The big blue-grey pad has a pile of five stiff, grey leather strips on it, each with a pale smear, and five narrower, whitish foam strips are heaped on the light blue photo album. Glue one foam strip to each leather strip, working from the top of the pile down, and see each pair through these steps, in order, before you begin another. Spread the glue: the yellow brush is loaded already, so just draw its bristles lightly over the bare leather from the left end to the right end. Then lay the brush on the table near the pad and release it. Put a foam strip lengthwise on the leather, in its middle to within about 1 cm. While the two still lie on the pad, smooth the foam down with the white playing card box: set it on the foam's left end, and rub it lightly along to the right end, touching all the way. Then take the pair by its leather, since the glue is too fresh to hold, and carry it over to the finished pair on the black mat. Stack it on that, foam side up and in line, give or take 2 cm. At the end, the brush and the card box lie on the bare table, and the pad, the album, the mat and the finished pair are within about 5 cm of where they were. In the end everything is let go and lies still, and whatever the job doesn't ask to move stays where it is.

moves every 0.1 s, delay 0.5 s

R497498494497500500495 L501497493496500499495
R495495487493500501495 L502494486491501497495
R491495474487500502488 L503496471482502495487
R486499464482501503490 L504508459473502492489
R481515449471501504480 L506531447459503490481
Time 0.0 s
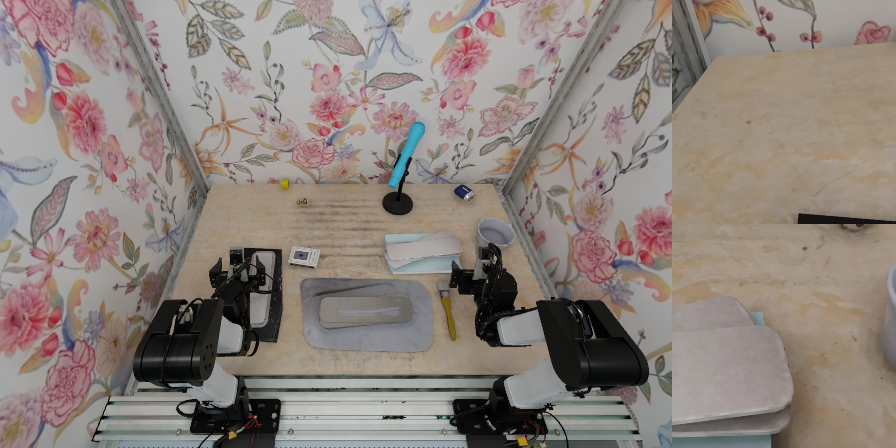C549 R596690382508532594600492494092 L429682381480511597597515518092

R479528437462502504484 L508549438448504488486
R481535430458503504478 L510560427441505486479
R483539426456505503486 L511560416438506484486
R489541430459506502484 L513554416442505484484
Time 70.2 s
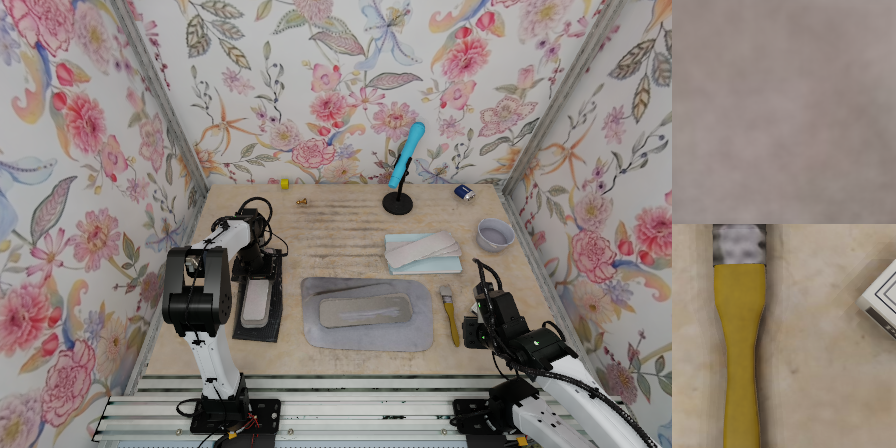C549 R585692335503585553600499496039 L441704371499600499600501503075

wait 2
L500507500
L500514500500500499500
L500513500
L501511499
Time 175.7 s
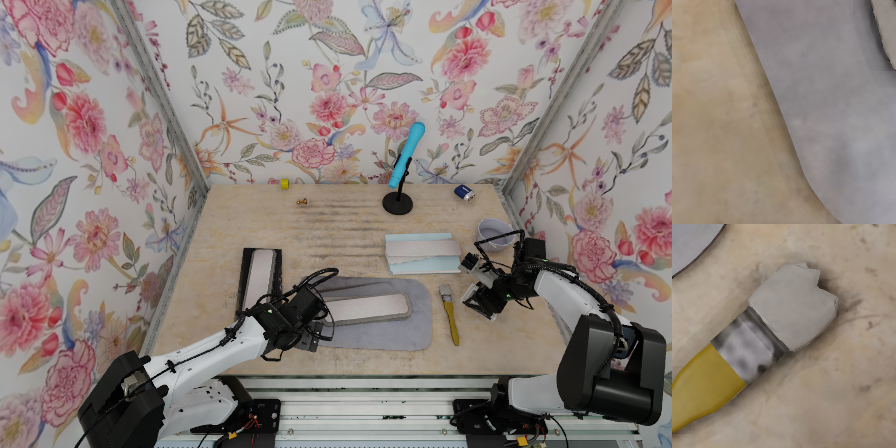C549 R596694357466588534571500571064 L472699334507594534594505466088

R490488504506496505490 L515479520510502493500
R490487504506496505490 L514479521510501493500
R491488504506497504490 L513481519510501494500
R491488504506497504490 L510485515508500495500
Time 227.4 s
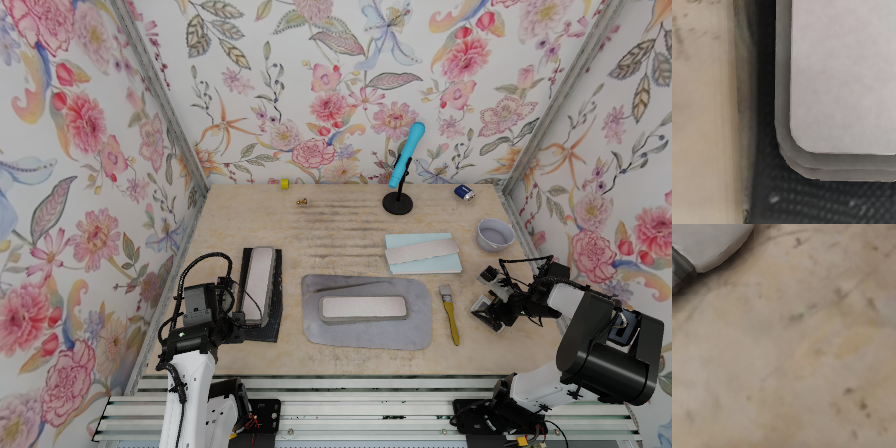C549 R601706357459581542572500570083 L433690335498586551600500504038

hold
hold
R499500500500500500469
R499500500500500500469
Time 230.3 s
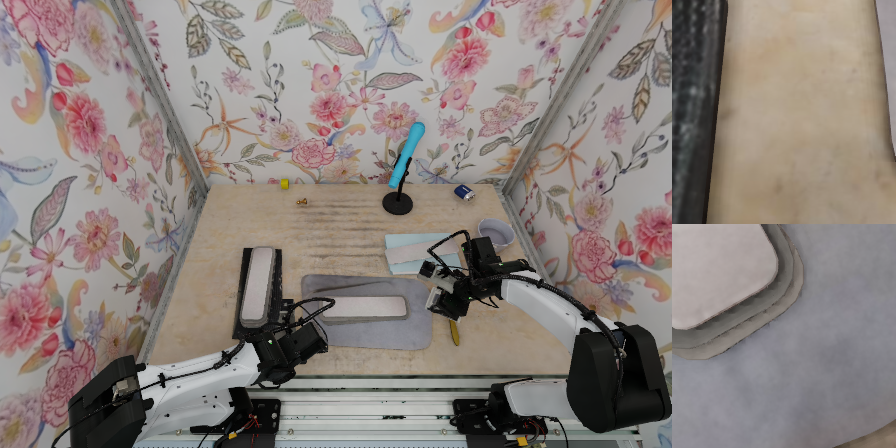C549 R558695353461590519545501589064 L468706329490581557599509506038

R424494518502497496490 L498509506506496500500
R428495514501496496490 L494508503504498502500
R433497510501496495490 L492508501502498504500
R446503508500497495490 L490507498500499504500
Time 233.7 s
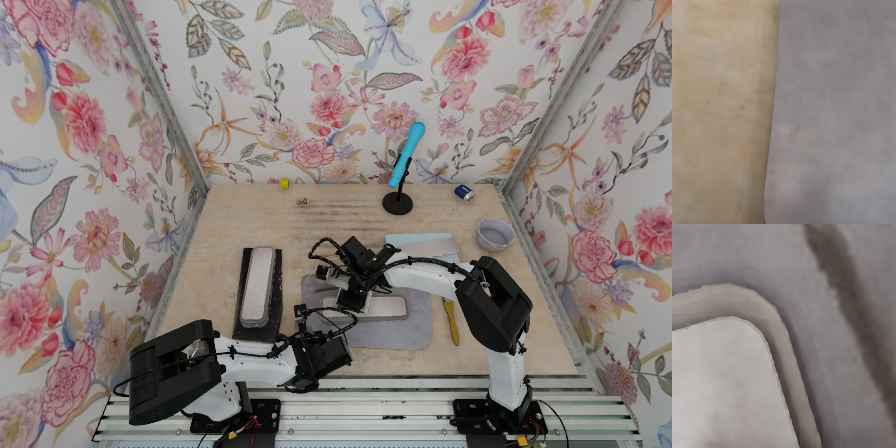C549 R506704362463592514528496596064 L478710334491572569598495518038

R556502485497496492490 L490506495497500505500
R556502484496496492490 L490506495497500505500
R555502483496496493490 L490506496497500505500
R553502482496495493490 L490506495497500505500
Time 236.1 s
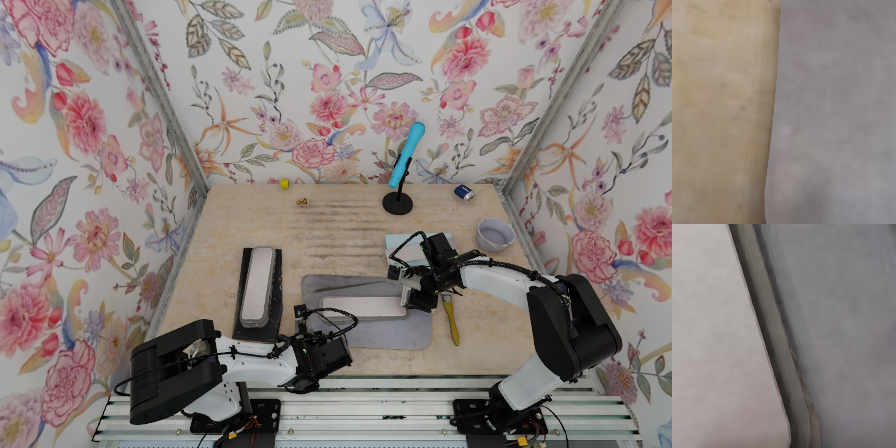C549 R549704362464592517527493596064 L478710334491572569598495518038

L491506495496501505500
L491506495496501505500
L491506495496501505500
L491506495496501505500
L491506495496501505500
L491506495496501505500
L491506495496501505500
R498492500500501500490 L491506495496501505500
R496485501500503501490 L491506495496501505500
R495467501501506503490 L491499495496501505500
R492449502502509504490 L491492495496501505500
R509443502504513508490 L492477497496501505500
R527443502507516511490 L496462501497501504500
R548463497506517512490 L505459507493514502518
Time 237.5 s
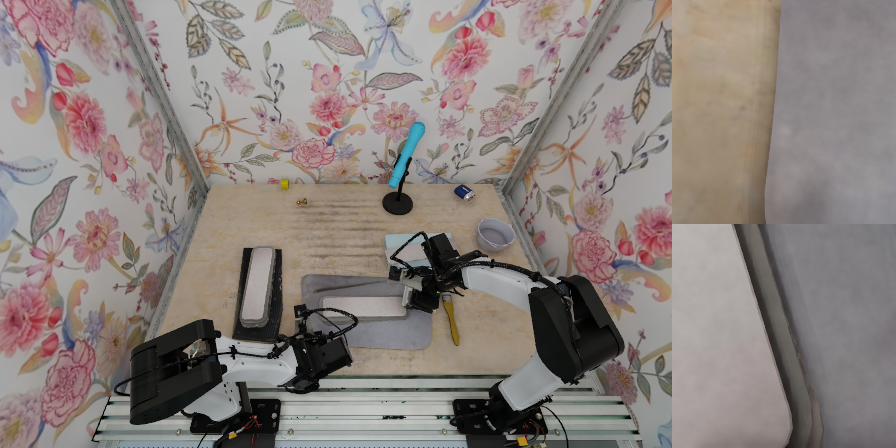C549 R550704361465592517528493596064 L478710334491572569598495518038

R558483493503516512490 L511462511488527500518
R558496488502512512490 L511471510483538501528
R554497490504509512490 L516476508480547503519
R550491494508507512490 L523478507482548501523
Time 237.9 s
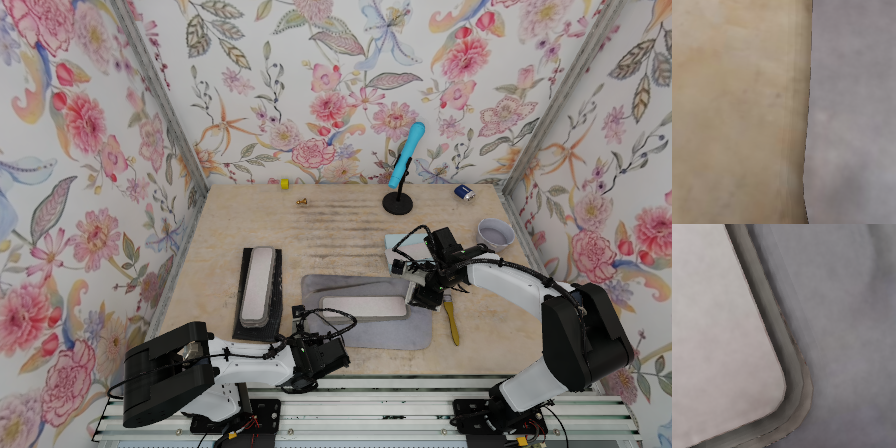C549 R555693361466592521540494592064 L474708332486575565598503518038

R548488497510505511490 L526478507484547499513
R538487499510503510490 L524480506490539498512
R531488499510501509490 L521482506494531497506
R517489501509498508490 L518483506499521496500
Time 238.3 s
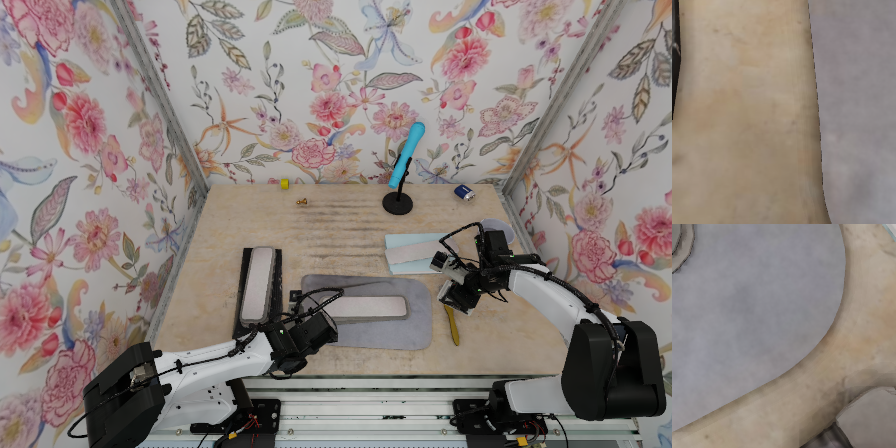C549 R580694358467590527563499578064 L471700334497585552600506495073

R509489503508497507490 L515482509502513495500
R499486506508495506490 L514482512505507495500
R495485508508495504490 L513481514506504494500
R493483510509495504490 L513481515507502494500
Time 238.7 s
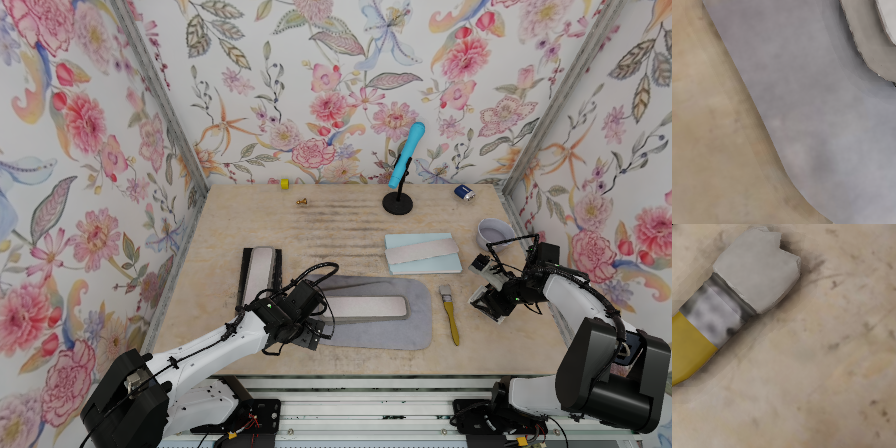C549 R599694355467587536574501567064 L474699334510594532592504460090

R493483511509496503490 L512481516507501494500
R494483511508497503490 L511483514507501495500
R494483511508497503490 L507488510506500496500
R495484510507497503490 L504493506504500497500
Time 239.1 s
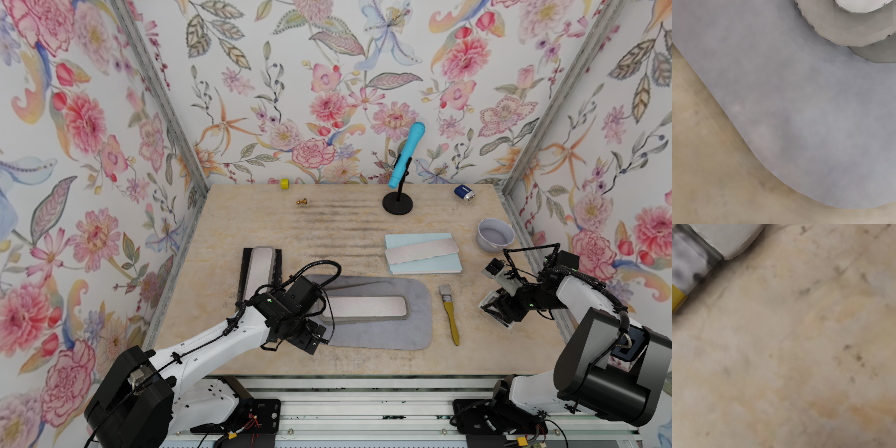C549 R603696353463586535574504567064 L474699333513595527587502451090

R495488507506498502490 L503496504503500498500
R496493503504499501490 L502498503
R498496501
hold
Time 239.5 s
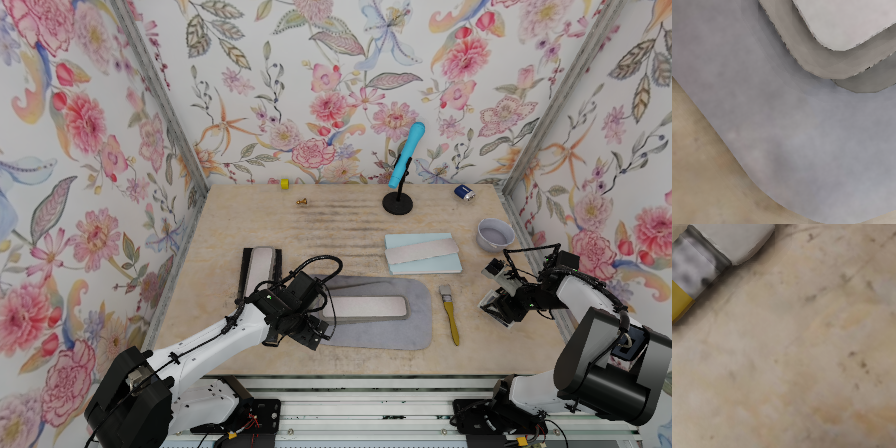C549 R602694354462585537573503569064 L477695336516594530587501450090

R500502499
R500502499
R501502499
R501502499
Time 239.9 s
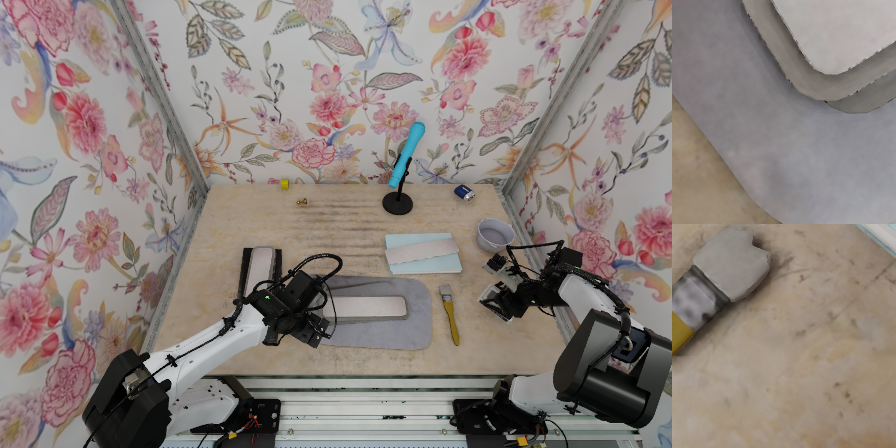C549 R601691356460582541572500570064 L477694337518593533587501450090

R500502499
R500502499
R500502498
R500502498
R500502498
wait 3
R501506500 L506501502499505502500
R501512500 L512501505498510504500
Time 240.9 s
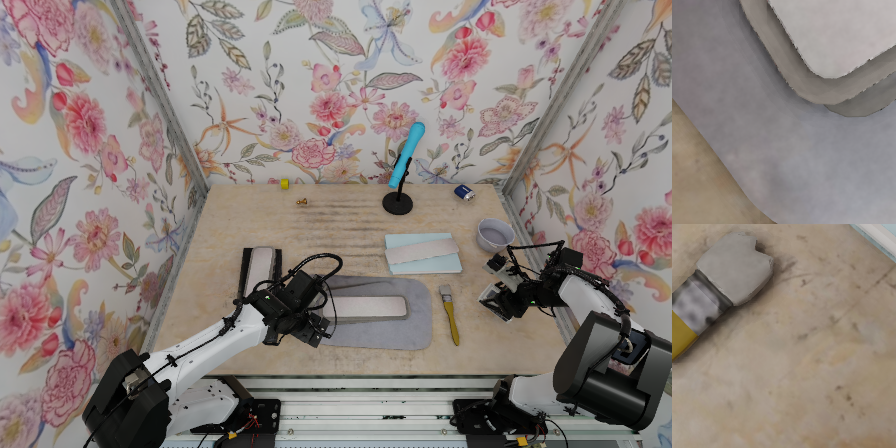C549 R601691356459582541572501570064 L478694337518593533587500450090

R501523500 L526502512496520507500
R501531501 L537503516494528510500
R502535503 L549505518492539513500
R503535505 L553507518490545515500
R504526507 L554508516489549517500
R505520507 L552509514488551518500
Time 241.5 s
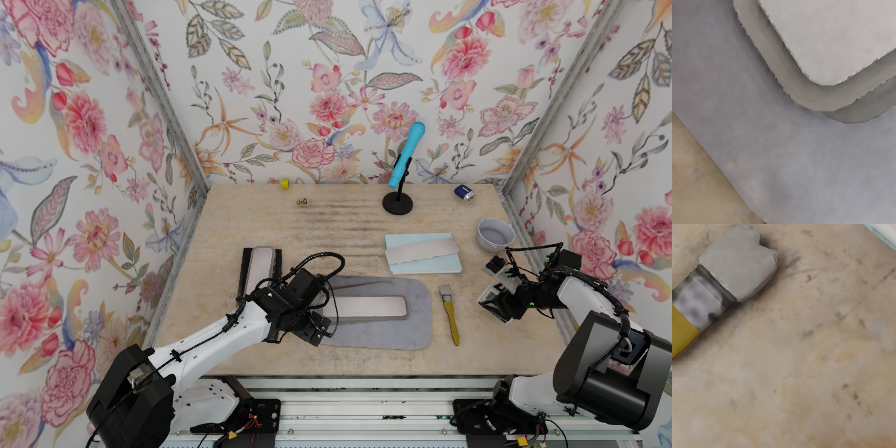C549 R600694355459582541572501570064 L480694339517594531583503445090

R504511506 L542509507488547517500
R503507505 L532510502488542517500
R502505503 L516509495488532515500
R502505501 L508509491489525514500
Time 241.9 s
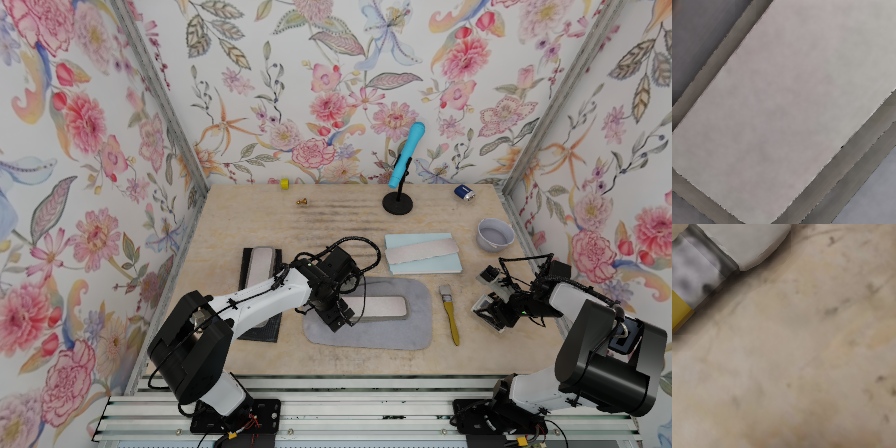C549 R600704354459582539572503570064 L498694350515597518555507417090

R501506500 L497509487491516511500
R501506500 L492509486492509509500
R500505499498500500519 L490509486493505507500
R501503500499500500519 L493508489494503506500
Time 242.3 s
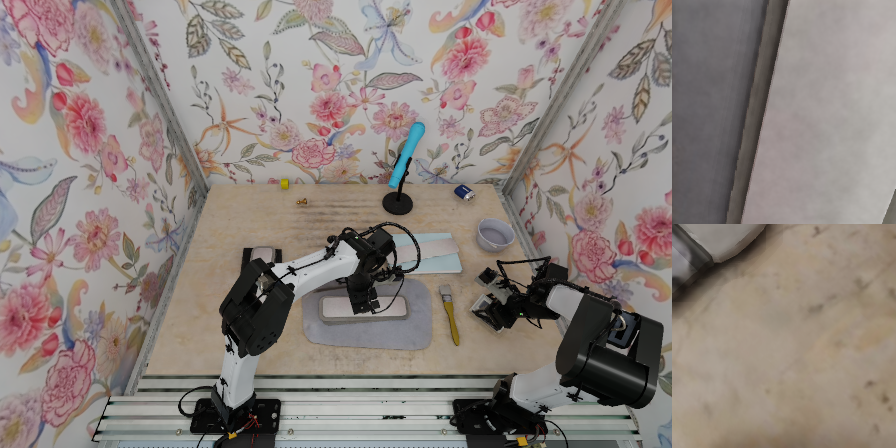C549 R601706356460582542572500570064 L515695358509599509516507402090

R501501500499500500514 L495508491495502505500
L495508492495502504500
L496508493496501504500
L497505494497501502500
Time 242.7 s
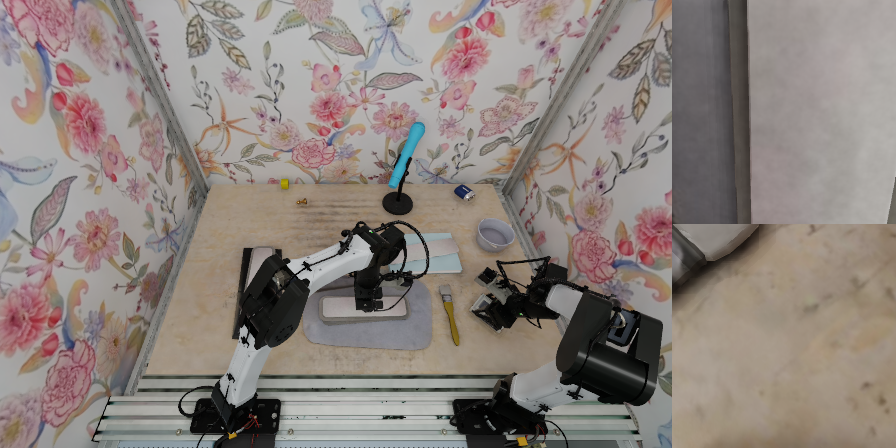C549 R601707356459582541572501570067 L516695358504600505504505400090

R501499501 L499502496
R501499501 L501500498
R501492501
R501485501
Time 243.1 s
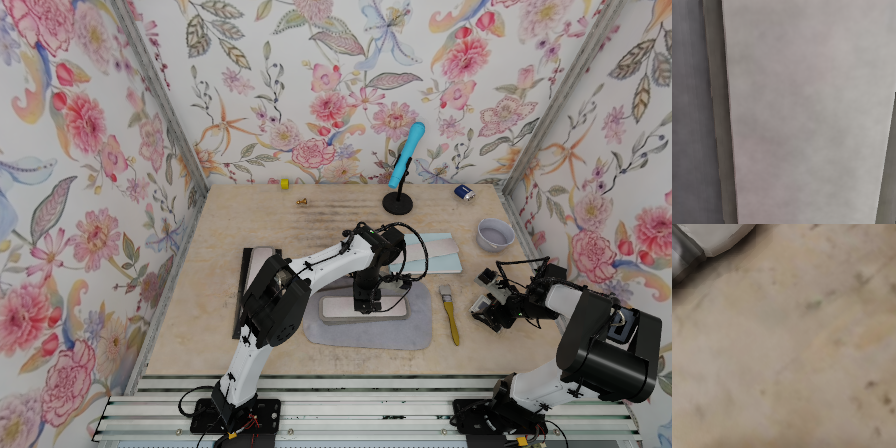C549 R601707356459582540572501570081 L514696357501600502502502400090

R500469500
R499454499
R492446490500508499493
R484446480499517500493
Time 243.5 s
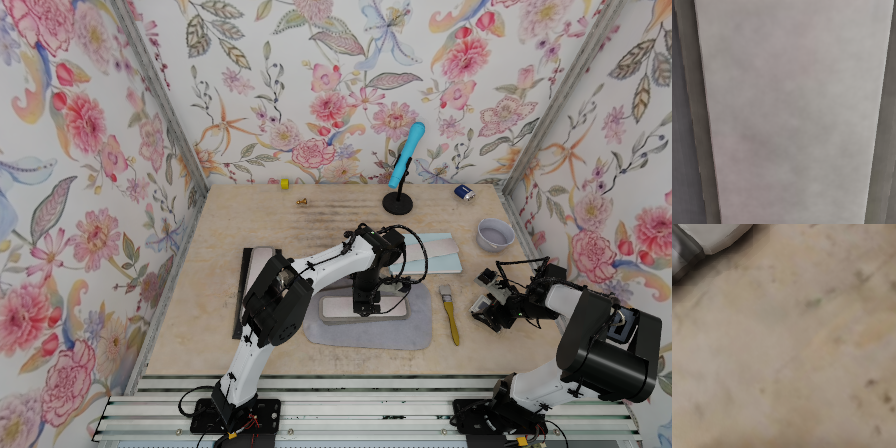C549 R601707356460582540572501570081 L514697356500600500502500400090

R474466465495530502482
R468485457493540504486
R469508453490547505480
R476517457490551505487
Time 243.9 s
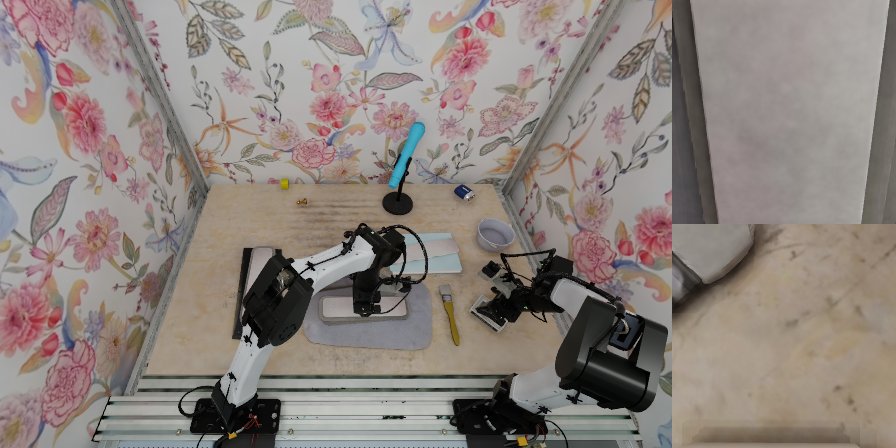C549 R602696358462582543572497569079 L514697356500600500502500400090

R487519467492550504485
R496521474494548503492
R505518483496541501493
R509514489498535500500
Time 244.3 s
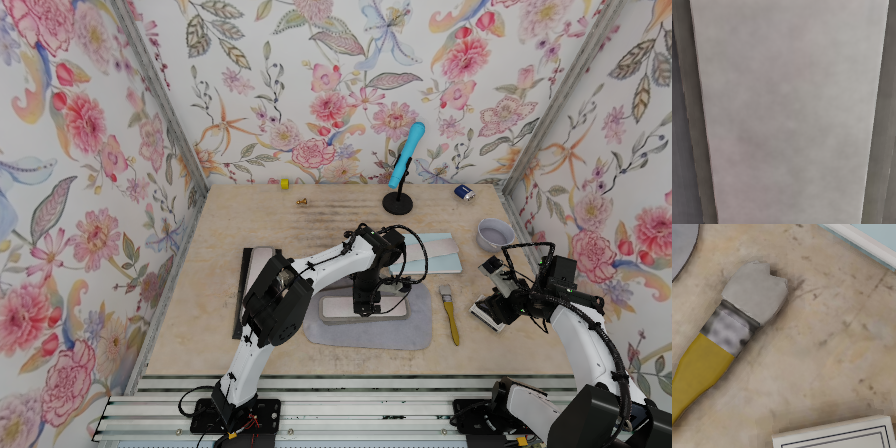C549 R591685347475582552587495549056 L514697356500600500502500400090

R512506496501526500500
R512502500503518500500
R510502501503512499500
R507502501502507499500
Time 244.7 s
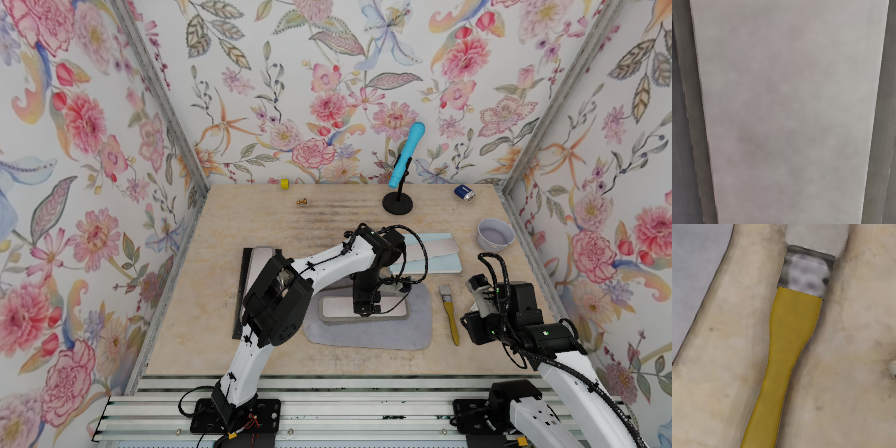C549 R582690337490585551598500519041 L514697356500600500502500400090

R505502500502505499500
R505502500502504499500
R503501501502502499500
R502500502
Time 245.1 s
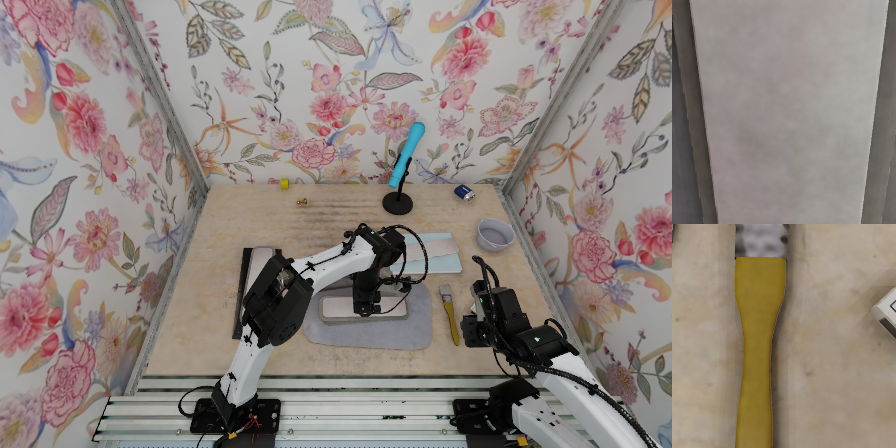C549 R584691336500586552600500500039 L514697356500600500502500400090

R500499502
R499499502
R499499502
R499499502
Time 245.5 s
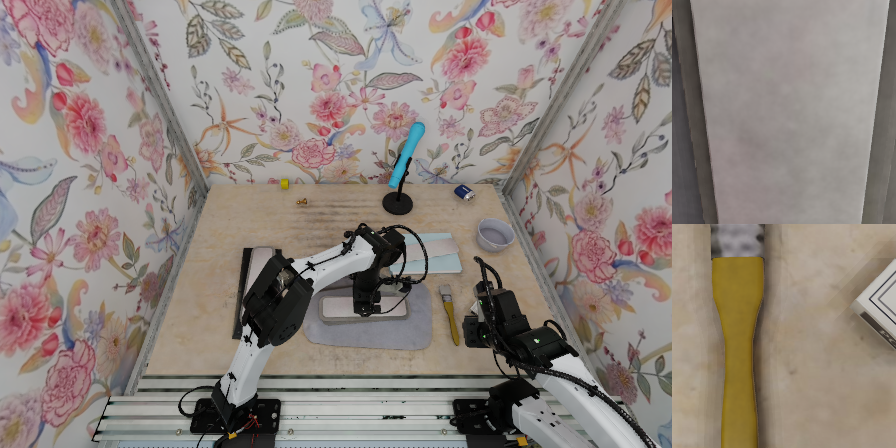C549 R585692335503585552600499496039 L514697356500600500502500400090

hold
hold
hold
hold
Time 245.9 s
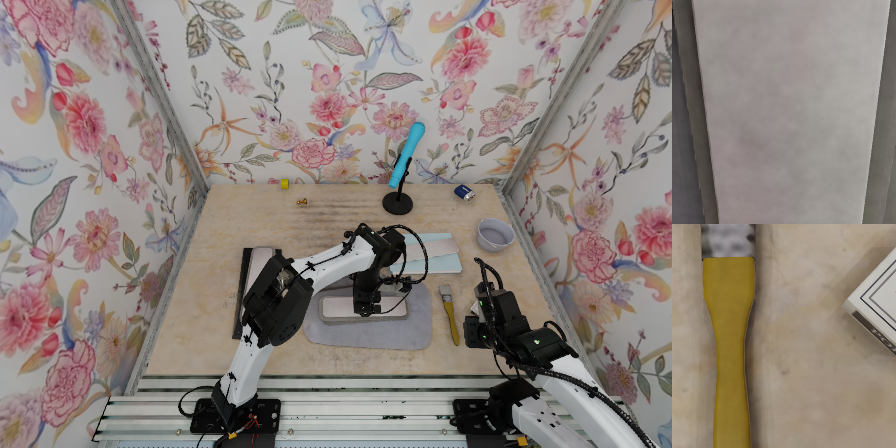C549 R586692335503585553600499496039 L514697356501600500502500400090

hold
L499507500
L499513499500499501500
L499523499
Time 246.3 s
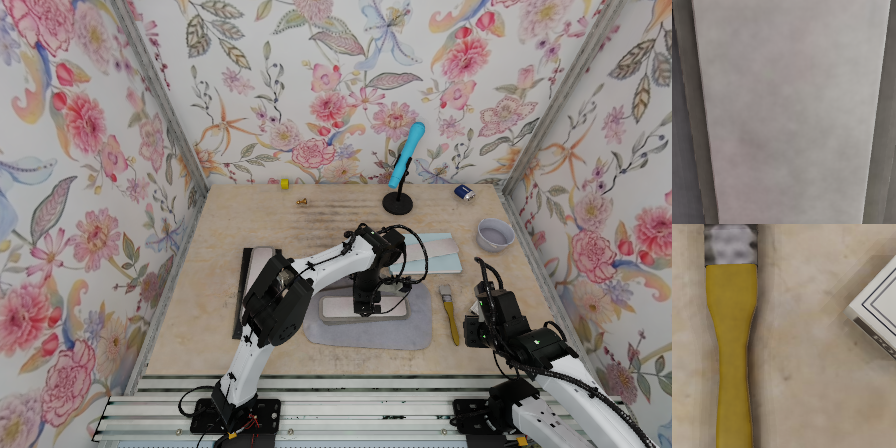C549 R585692336503585553600499496039 L514697356501600500502500400090

L501529501
L502528502
L503525504
L503517504
L502511504
L501507502
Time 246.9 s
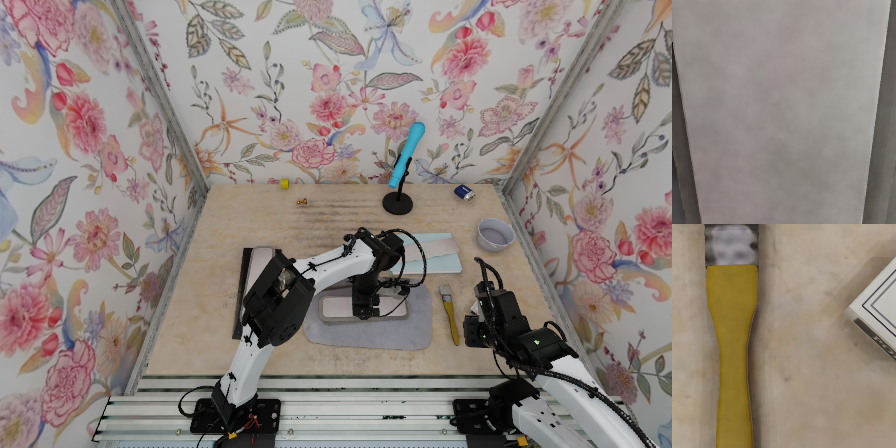C549 R585692336503584553600499496039 L514702354500600500502500400090

L500507501
L499507500
L499506500
L498506500
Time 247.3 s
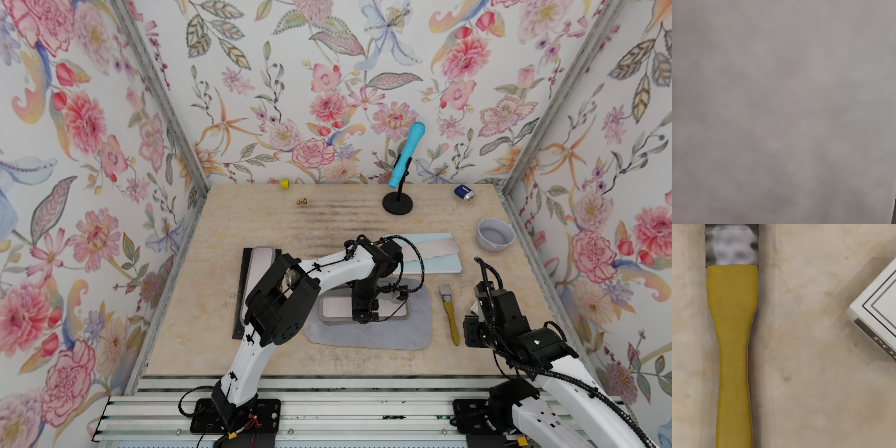C549 R585692336503585553600499496039 L514706355501600500502500400090

L499504500
L499502501
hold
hold
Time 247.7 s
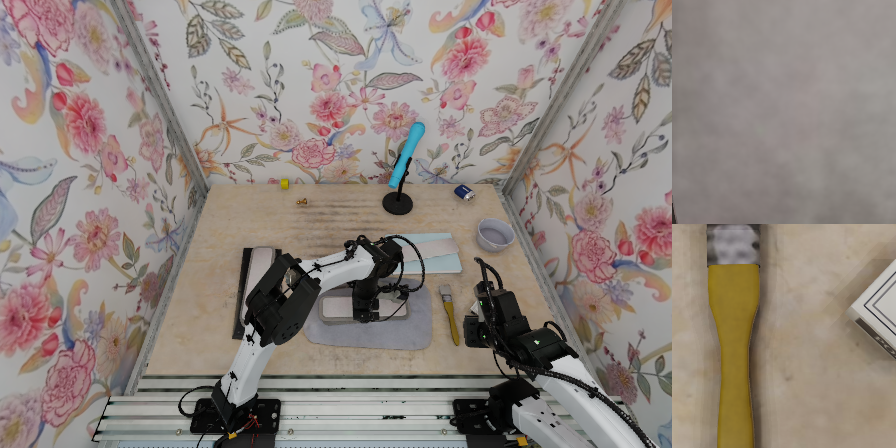C549 R585692336503585553600499496039 L514707355501600501502501400090

hold
L500499501501499500479
L500500501500499500479
L500500500500500500487
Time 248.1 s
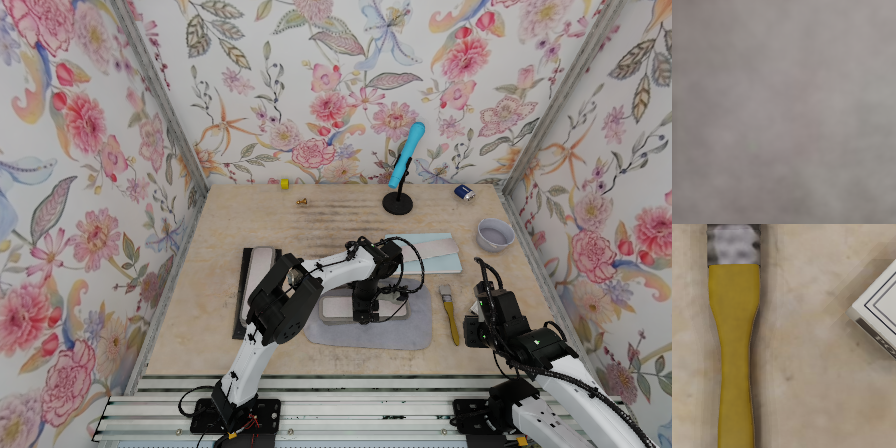C549 R585692336503585553600499496039 L514708355500600500502500400090

L500499500500500500495
L500499500500500500495
L500499500500500500495
L500499500500500500505
hold
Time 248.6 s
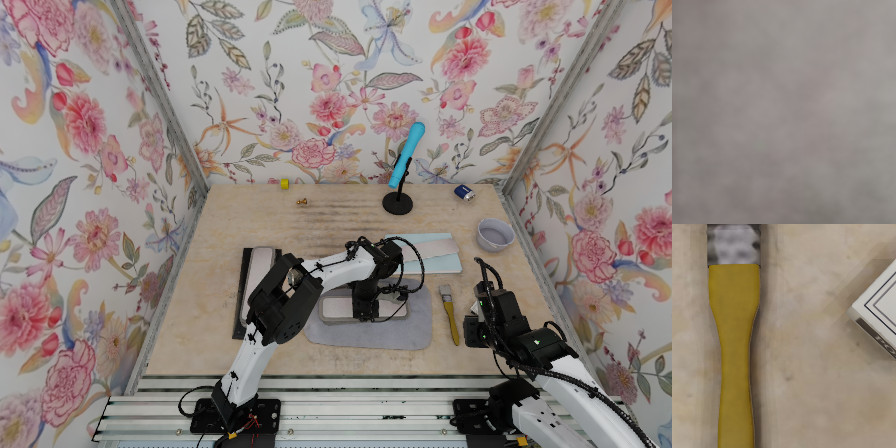C549 R585692336503585553600499496039 L514708355500600500503500400075

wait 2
L500493500
L500486500
L500471500
L500456501
L491446503501495499500
L480441503501490499500
L456451505500477499500
L438461511501465499500
L424475515501456499500
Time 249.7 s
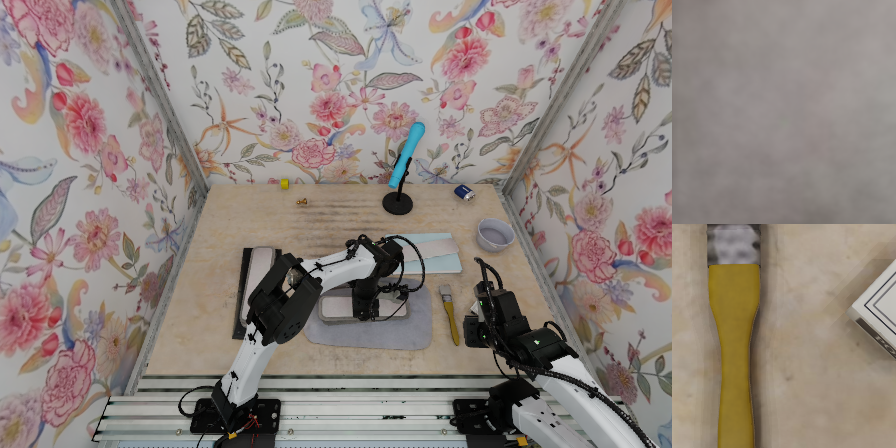C549 R585692336503585553600499496039 L514704356499600500503500400075

L420487514500453500500
L423494514501452499500
L426495516503452498500
L428495518505452498500
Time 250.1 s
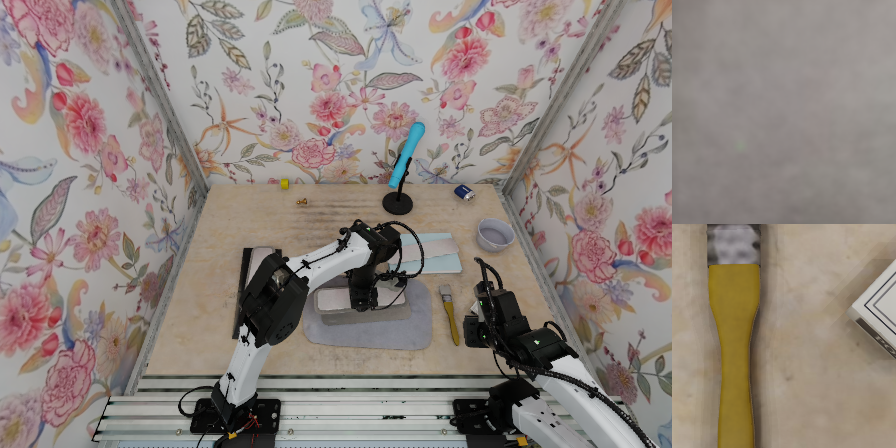C549 R585692336503585553600499496039 L506692358499600500520500402075

L429494520506452498500
L431494520506453499500
L431495519505454499500
L438495517505458499500
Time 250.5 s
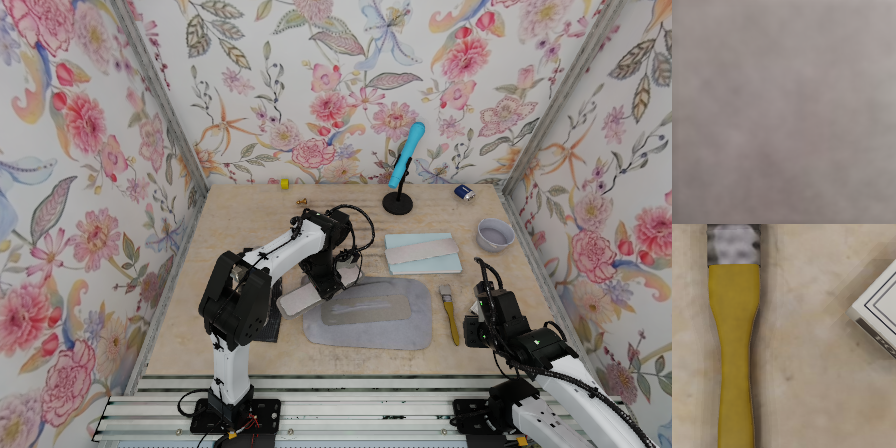C549 R585692336503585553600499496039 L479691361497600496565499424075

L444495515504462500500
L462504511504473500500
L475513509503481500500
L489517507503490500500
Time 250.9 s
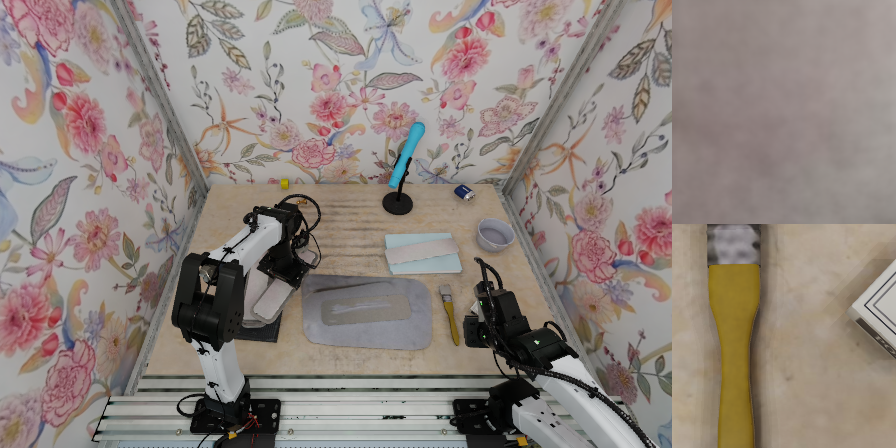C549 R585692336503585553600499496039 L456692366498600497594501465075

L494520503501495500500
L497513503501497500500
L497506504502498500500
L497502504502498500500
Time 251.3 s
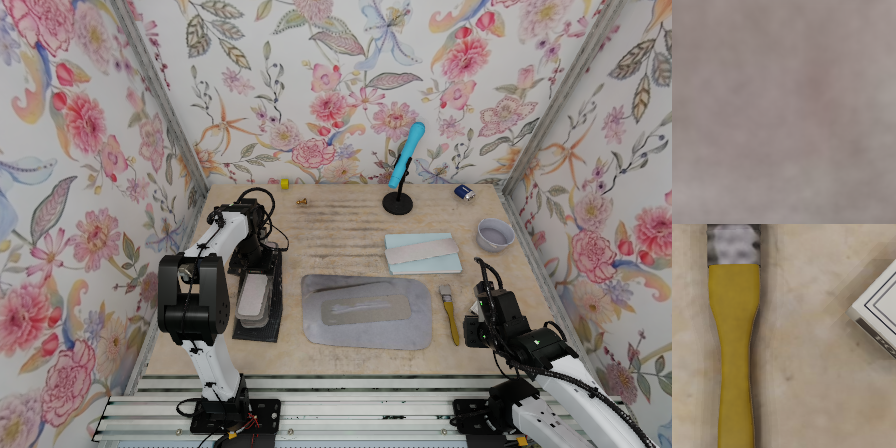C549 R585692336503585553600499496039 L441693369499600499600501498075

L497501502
L497501501
L497501500
L497501499
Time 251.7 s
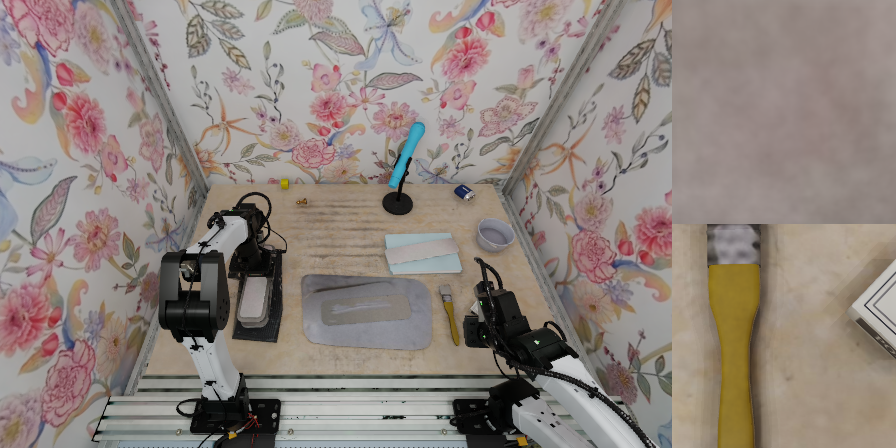C549 R585692336503585553600499496039 L441698369499600498600501501075

hold
hold
hold
hold
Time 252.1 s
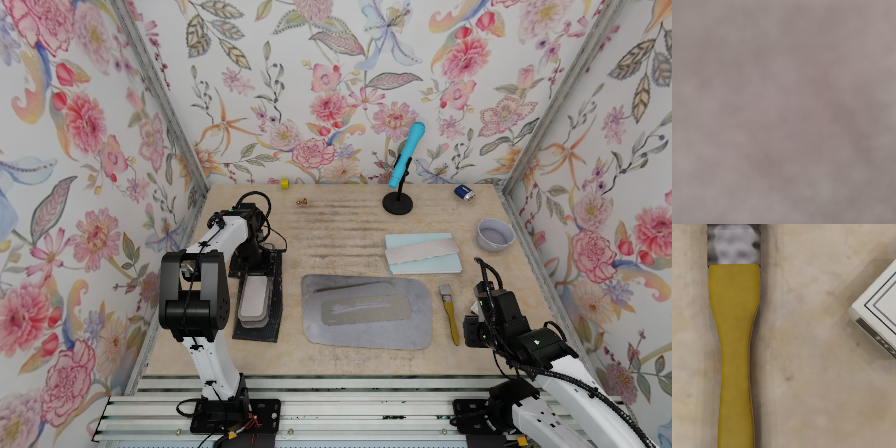C549 R585692336503585553600499496039 L441698370499600499600501502075

hold
hold
hold
hold
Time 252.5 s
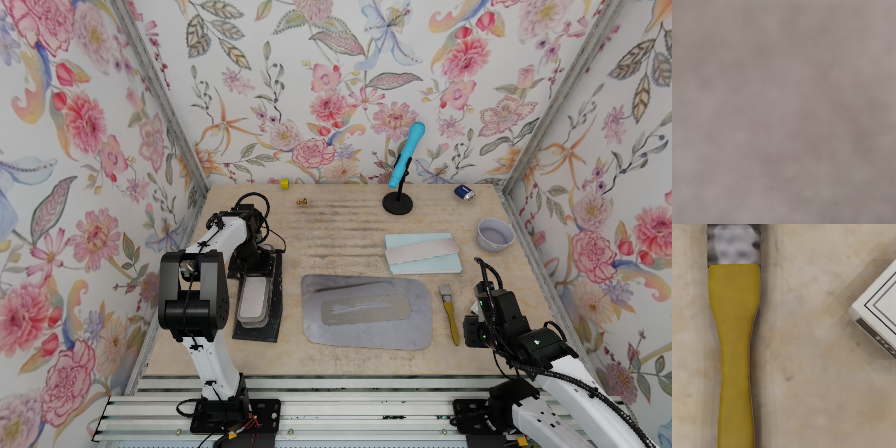C549 R585692336503585553600499496039 L440698370499600499600501503075

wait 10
L500505501
L500511501
L500511501
L500507501
L500504502
L501503502
L500503501
L500503500
L500503500500500500517
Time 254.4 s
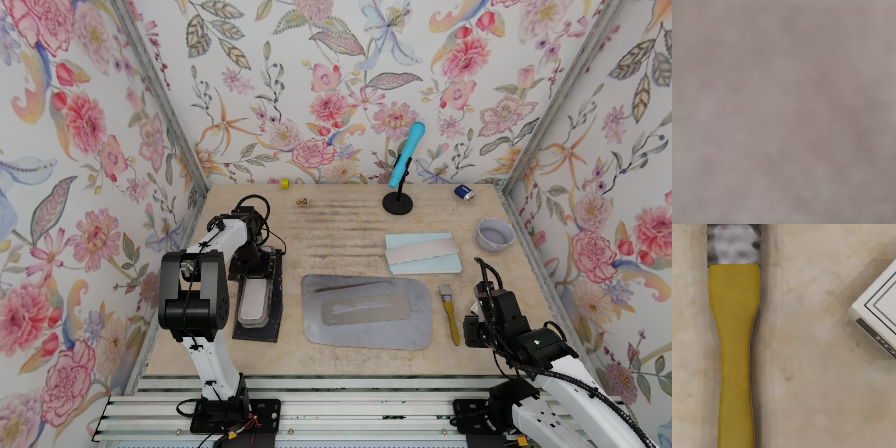C549 R585692336503585553600499496039 L440700369499600499600501503075

L500503500500500500517
L500503500499500500511
L500502499
hold
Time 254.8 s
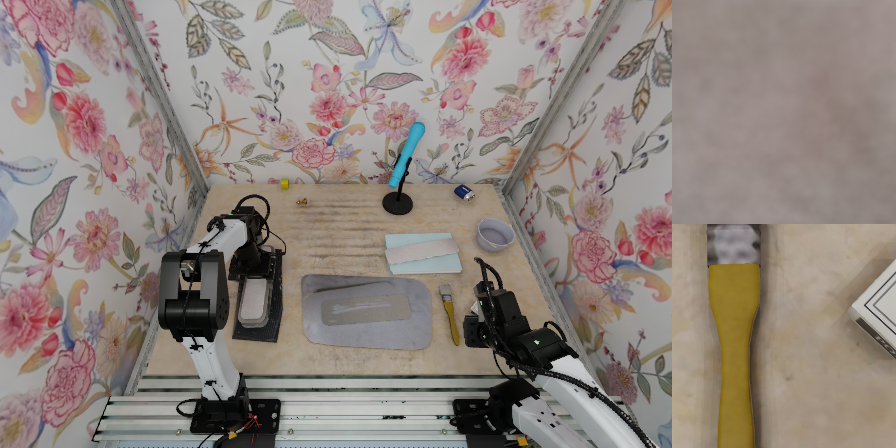C549 R585692336503585553600499496039 L440700370499600500600501503075

hold
hold
hold
L500494501
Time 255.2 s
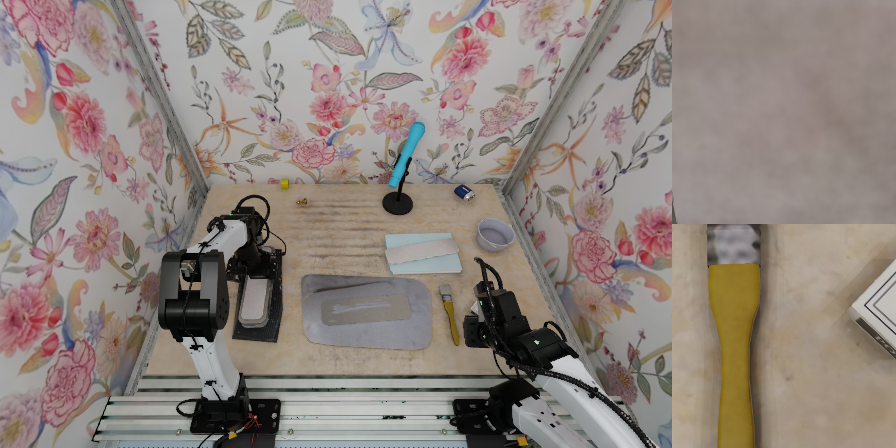C549 R585692336503585553600499496039 L440701370499600500600501503090

L500486501
L500465499
L500447497
R497505501 L497440479509500500487
R494511503 L494438460516500500487
R488521507500499501500 L491454440522500500478
R485528511501499501500 L490472438525501501485
R486529513 L490494443525502501478
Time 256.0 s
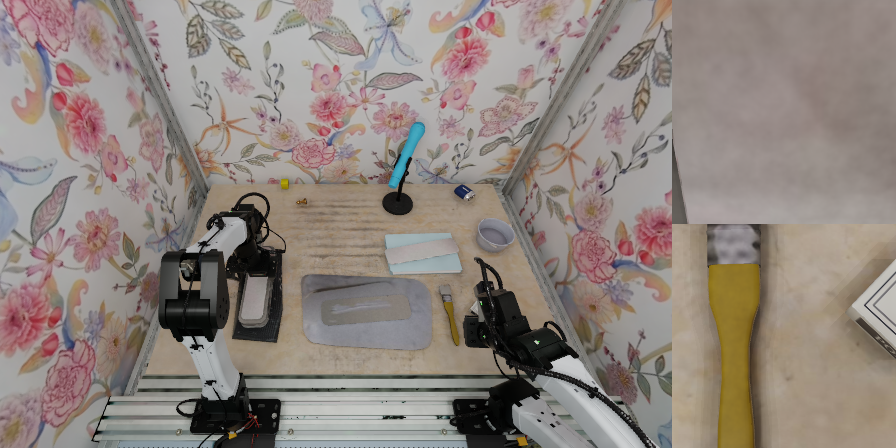C549 R585692336503585553600499496039 L440696371499600499600501503090

R488527515505501502500 L491502453526503501486
R492517516507502503500 L493508466525504501484
R494510516507502503500 L495511474524504501491
R495501514507502502500 L498510486519505501491
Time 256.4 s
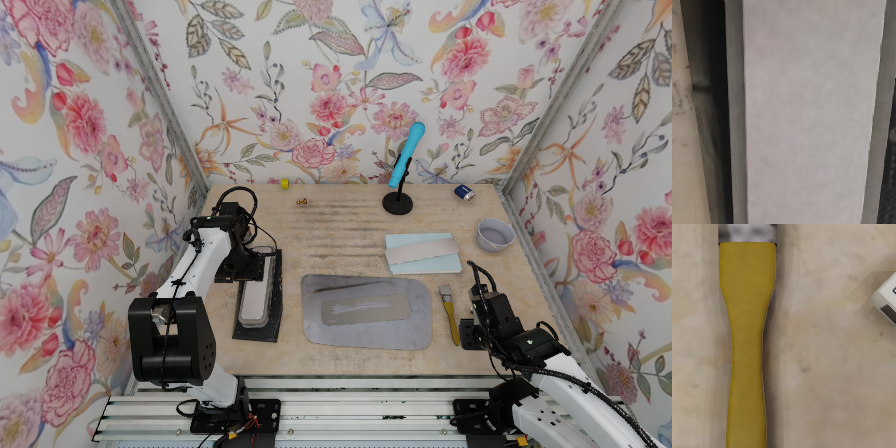C549 R583699335502587550600498500039 L437681354498598517600501505064

R496497512506502502500 L500507493515505501500
R498498508504502501500 L502498503511506501500
R500499505503502501500 L502496507508505500500
R501499504 L502494508507504500500
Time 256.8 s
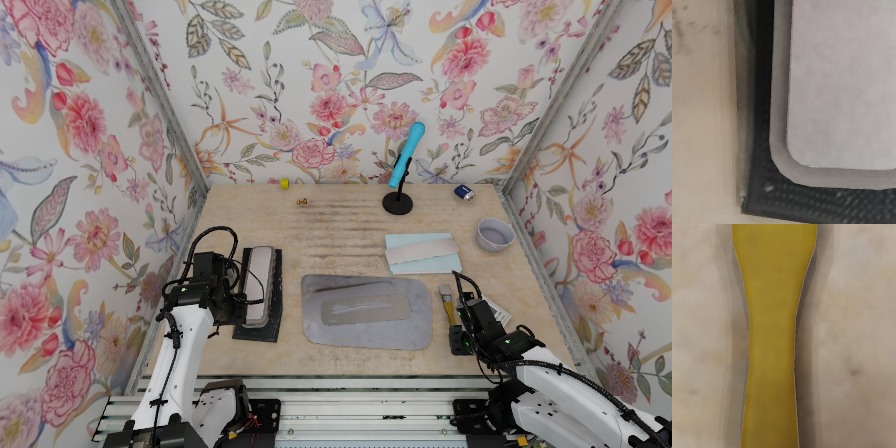C549 R581709336501588548600498501039 L433686336497592538600500507042

R501499503 L502495508506504500500
R501499503 L502495507506504501500
R500499502 L502495507505503501500
L501496506505502501500
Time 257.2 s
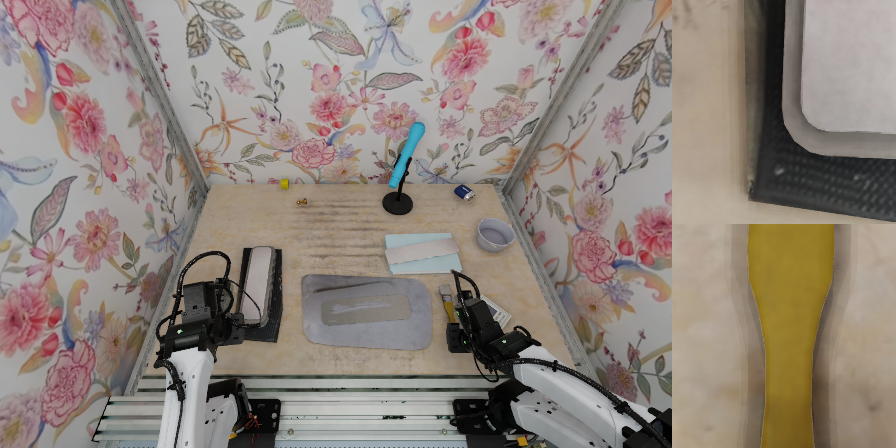C549 R579708338500586551600499501039 L433689332497589546600500506038

L501497504503501500500
L500499502
L501499501
hold
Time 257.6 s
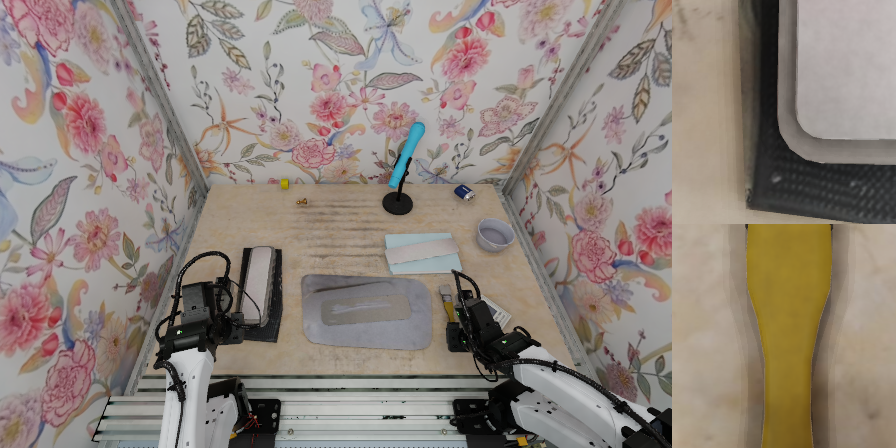C549 R580708339500585553600500500039 L433688333498587549600500504038

hold
hold
R500500500500499500473
R500500500500500500473
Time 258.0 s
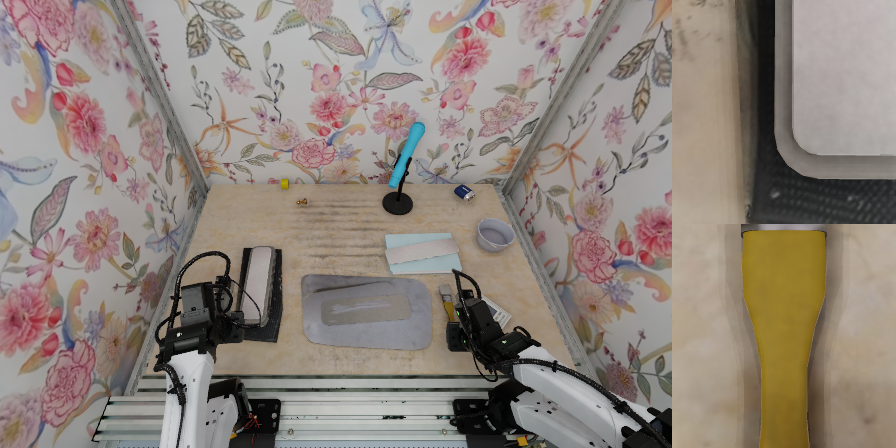C549 R580708339501585553600500499039 L433688335498586551600500503038

R500500500500500500486
hold
hold
hold
R500500500499500500506
